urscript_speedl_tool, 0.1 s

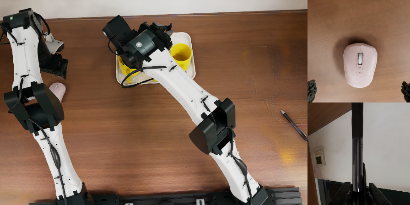R 36 645 470, 52 42 74, -77 -14 62, 13. L -367 809 409, -6 99 -12, 97 2 -24, 86. Camera 907, 0 94 35, 100 1 0

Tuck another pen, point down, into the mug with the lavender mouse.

speedl(in_tool([0.030, 0.007, 0.011, -0.02, 0.04, -0.03]), a=5) # right
rq_move(255) # right
speedl(in_tool([0.005, -0.004, 0.028, -0.04, -0.02, 0.00]), a=5) # left
rq_move(1) # left
